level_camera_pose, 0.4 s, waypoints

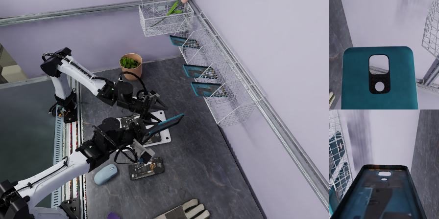R -48 687 373, 84 29 45, -28 96 -8, 76. L -9 705 454, 94 23 -27, 26 -96 12, 93. Camera 929, 0 82 57, 100 0 0
R488672343584529545472596492076 L498676363594523473526404512093

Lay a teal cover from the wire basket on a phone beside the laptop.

R482672349581529551472596490062 L497678363593524473528405511093
